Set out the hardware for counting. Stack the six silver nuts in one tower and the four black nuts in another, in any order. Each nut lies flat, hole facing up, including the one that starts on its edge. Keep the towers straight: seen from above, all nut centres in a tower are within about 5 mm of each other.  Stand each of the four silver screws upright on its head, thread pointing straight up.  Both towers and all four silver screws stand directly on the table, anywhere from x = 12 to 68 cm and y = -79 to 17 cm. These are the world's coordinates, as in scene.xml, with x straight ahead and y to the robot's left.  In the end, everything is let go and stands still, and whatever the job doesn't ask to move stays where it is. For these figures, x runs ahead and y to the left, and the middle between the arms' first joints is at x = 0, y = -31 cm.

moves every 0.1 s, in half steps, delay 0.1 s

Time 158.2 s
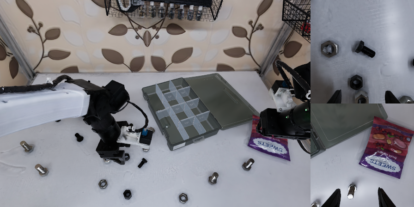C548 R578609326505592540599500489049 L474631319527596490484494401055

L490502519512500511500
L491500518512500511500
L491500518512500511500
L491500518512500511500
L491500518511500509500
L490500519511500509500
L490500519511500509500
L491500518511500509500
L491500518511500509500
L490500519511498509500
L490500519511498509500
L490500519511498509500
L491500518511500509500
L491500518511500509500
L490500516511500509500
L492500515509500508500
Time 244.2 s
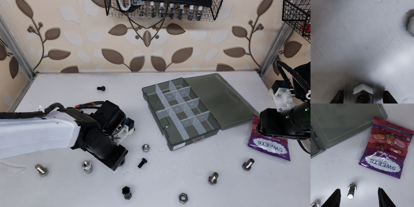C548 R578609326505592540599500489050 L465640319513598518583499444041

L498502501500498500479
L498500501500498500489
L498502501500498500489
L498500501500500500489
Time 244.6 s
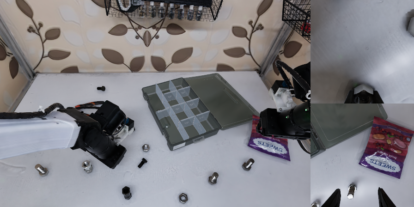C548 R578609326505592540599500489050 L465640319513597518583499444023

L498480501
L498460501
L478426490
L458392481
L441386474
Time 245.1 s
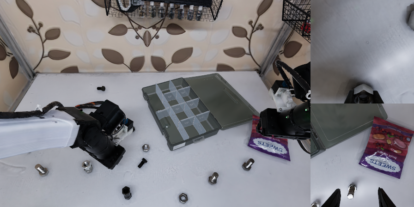C548 R578609326505592540599500489050 L464638317511598516583499444023

L433404473
L434436469
L447466466494504502490
L455484462493504501490
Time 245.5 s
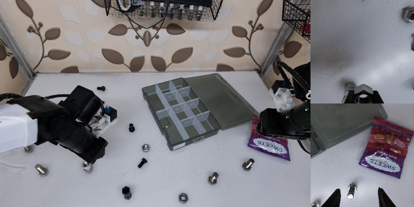C548 R578609326505592540599500489050 L454624316512597521584501446023

L462490467494504500490
L465490472
L472488479
L479488484500506497490
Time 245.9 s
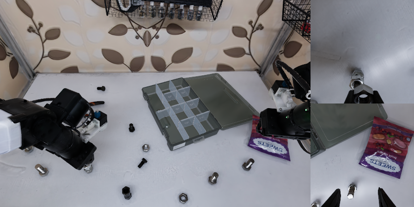C548 R578609326505592540599500489050 L448624311510598518585501447023

L485488489500506497490
L492494491502504496490
L496500493500504494490
L498504494500504494490
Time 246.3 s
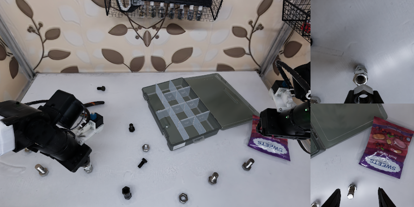C548 R578609326505592540599500489050 L446624310510598517584501446023

L500500503503502495490
L502494506505502493490
L504492507505502493490
L502490506503502495490
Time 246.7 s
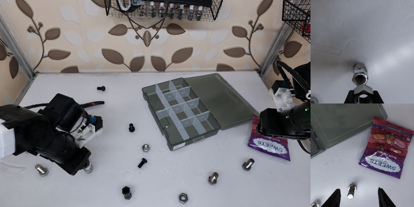C548 R578609326505592540599500489050 L445626309510598517584501446023

L503490503503502495490
L503490503503502495490
L503490503
L503490503
L503490503
L501490502
L501490502
L503492500
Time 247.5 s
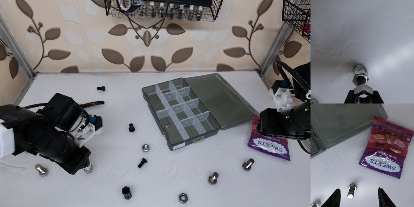C548 R578609326505592540599500489050 L445626310511598518584500446023

L503494500
L501494502
L501494502
L501494502
L501494502
L501494502
L501494502
L501494502
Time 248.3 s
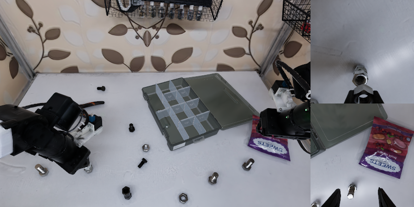C548 R578609326505592540599500489050 L445625310512598518584500445023

hold
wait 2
L498508504
L497516505
L497522505
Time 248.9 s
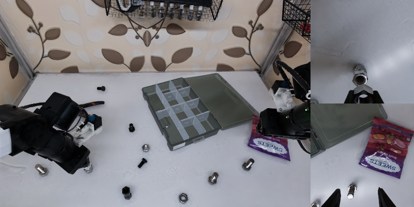C548 R578609326505592540599500489050 L445625310513597519584500445023

L497526505
L500520506
L501522504
L501526502
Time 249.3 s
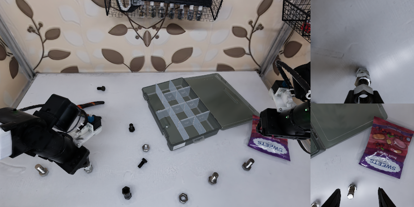C548 R578609326505592540599500489050 L445627311513597520584500445023

L500532500
L499528498
L500520500
L501514502
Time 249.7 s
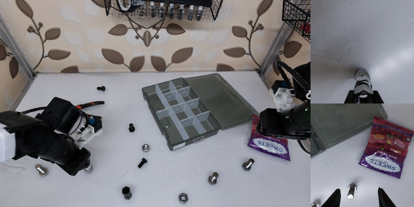C548 R578609326505592540599500489050 L445629311513597520584500445023

L500514500
L500514500
L500514497
L500514497494500502490
